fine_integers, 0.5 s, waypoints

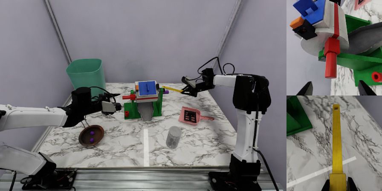R 517 -284 102, 38 70 -61, 92 -38 13, 20. L 317 134 190, 60 -77 -23, -44 -8 -89, 60. Camera -176 7 636, 77 -1 -64, 0 -100 1
51693,-28409,10229,-20448,-14665,-11122,1991,31728,13436,18979,-12002,20185,-18437,5987

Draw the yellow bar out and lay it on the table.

53635,-27806,2829,-21463,-12486,-10325,0,31906,13008,19281,-11595,20144,-18699,5994
